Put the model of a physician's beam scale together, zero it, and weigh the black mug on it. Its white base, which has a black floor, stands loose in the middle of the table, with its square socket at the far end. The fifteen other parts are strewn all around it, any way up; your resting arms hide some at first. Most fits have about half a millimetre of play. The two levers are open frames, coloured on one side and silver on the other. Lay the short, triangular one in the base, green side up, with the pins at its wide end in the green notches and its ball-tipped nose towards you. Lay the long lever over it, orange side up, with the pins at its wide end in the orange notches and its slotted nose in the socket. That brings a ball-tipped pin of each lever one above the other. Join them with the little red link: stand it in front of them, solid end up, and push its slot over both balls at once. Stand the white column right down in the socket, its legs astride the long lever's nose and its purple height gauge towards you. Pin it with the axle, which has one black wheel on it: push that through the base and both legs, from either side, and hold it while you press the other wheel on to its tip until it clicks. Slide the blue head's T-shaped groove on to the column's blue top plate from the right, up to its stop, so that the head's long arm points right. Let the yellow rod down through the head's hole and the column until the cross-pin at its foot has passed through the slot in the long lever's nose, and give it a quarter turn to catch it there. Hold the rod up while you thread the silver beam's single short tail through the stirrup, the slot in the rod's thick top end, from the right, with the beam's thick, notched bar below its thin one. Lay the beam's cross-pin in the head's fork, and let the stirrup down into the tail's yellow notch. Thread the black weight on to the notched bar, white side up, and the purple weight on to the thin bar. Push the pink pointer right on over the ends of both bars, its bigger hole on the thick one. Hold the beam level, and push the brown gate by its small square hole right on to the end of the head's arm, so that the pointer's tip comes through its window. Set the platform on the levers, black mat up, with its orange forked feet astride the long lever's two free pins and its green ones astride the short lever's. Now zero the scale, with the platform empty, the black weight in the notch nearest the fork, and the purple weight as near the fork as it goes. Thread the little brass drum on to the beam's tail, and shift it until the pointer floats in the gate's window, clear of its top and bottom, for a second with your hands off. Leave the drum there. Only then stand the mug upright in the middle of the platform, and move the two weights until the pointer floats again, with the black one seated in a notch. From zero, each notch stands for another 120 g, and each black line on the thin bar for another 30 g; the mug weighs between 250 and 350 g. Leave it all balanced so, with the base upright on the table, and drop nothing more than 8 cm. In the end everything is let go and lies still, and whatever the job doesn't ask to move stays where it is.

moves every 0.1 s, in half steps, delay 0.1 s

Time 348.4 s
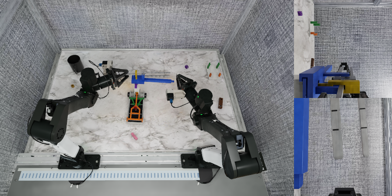C561 R541674379453506588499400507021 L480679385591502542501400503033

L500498500500500500476
L500498500500500500476
L500500500500500500488
hold
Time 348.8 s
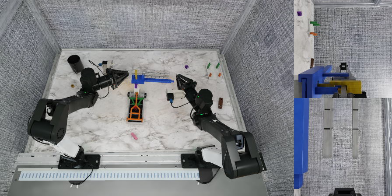C561 R541674379453506588499400507021 L480679385591501542500400503009

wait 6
R494502502
R488502503500502500490
R483504504
R482500505
